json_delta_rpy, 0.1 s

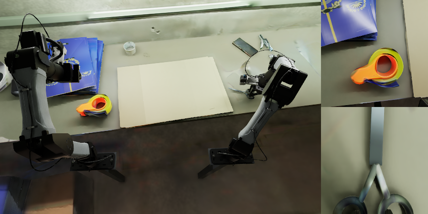R 344 -518 18, -3 22 -98, 95 -30 -9, 25. L 276 374 303, 44 0 -90, 0 -100 1, 92. Camera -189 24 902, 46 -2 -89, -4 -100 0

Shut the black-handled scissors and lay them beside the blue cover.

{"right": {"position": {"x": -2.2, "y": 13.5, "z": 5.4}, "rotation": {"roll": 0.1, "pitch": 0.1, "yaw": -1.6}, "grip": 0.20}}
